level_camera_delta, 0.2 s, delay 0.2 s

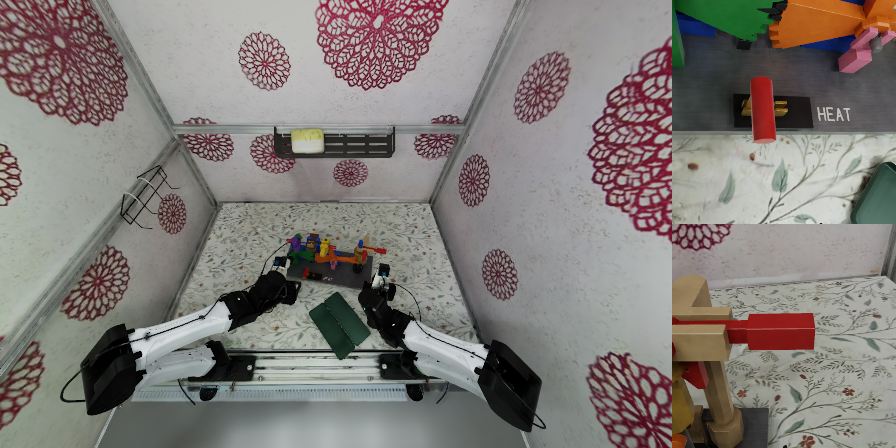R 149 721 383, 18 20 96, 98 1 -18, 0. L -146 765 354, 40 67 63, 92 -30 -26, 28. Camera 887, 0 77 64, 100 0 0

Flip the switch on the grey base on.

R500500500 L495505509504490495499
